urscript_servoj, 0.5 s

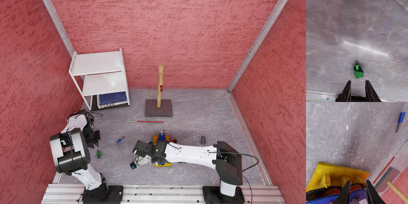R joints 72 107 79 -43 19 -57, 185 78 96, 42 19 -89, 72 53 45, 26. L joints 21 97 63 -65 0 1, 232 392 62, -16 -6 -99, 34 -94 0, 22. Camera -116 57 901, 63 0 -77, 1 -100 1
servoj([1.2583, 1.8730, 1.3857, -0.7420, 0.3391, -0.9906]) # right
rq_move(183) # right
servoj([0.3606, 1.6912, 1.0961, -1.1426, 0.0058, 0.0146]) # left
rq_move(193) # left

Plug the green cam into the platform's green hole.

servoj([1.3042, 1.9642, 1.3234, -0.3490, 0.5863, -1.3187]) # right
servoj([0.3613, 1.6886, 1.0950, -1.1375, 0.0017, 0.0178]) # left
rq_move(191) # left
